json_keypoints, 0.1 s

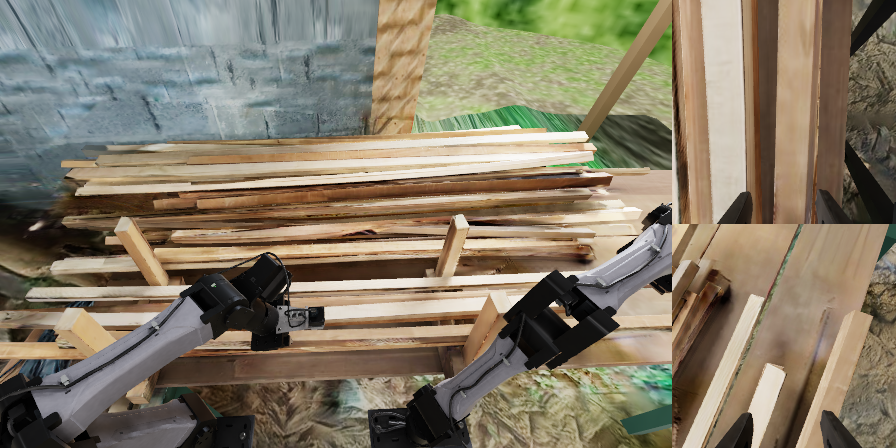R 212 -703 246, 21 -53 -82, -93 -37 1, 45. L 168 44 140, 17 -33 -93, -98 -1 -18, 41. Camera -122 -49 807, 66 -3 -75, -4 -100 0
{"right": {"points": [187.9, -639.1, 344.6, 242.8, -690.9, 245.8, 182.2, -715.2, 246.5]}, "left": {"points": [147.7, 83.6, 251.8, 138.0, 43.7, 134.9, 198.4, 44.5, 145.7]}}

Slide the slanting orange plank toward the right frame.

{"right": {"points": [187.8, -639.0, 344.6, 242.4, -691.0, 245.8, 182.3, -715.1, 246.4]}, "left": {"points": [148.8, 79.8, 235.9, 136.3, 46.4, 117.3, 196.2, 46.6, 126.4]}}
